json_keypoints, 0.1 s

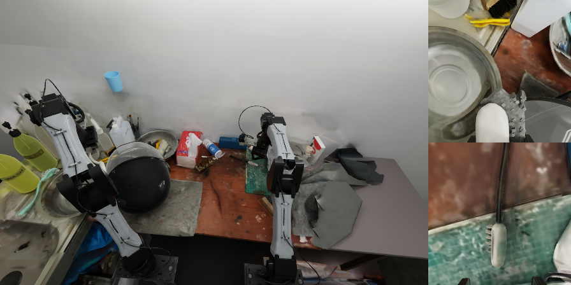R 507 -184 91, 10 16 -98, 96 -28 5, 47. L 327 497 274, 31 12 -94, 46 -89 4, 34. Camera -119 0 837, 68 3 -73, 8 -100 3
{"right": {"points": [495.2, -202.9, 208.5, 475.2, -174.4, 88.9, 538.9, -193.0, 92.3]}, "left": {"points": [289.7, 482.0, 386.9, 339.4, 472.6, 274.7, 314.3, 520.5, 272.7]}}

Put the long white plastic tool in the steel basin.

{"right": {"points": [495.3, -202.9, 208.7, 475.3, -174.5, 89.2, 538.7, -192.9, 92.4]}, "left": {"points": [287.4, 511.2, 374.0, 327.1, 516.9, 260.5, 318.2, 534.8, 260.0]}}
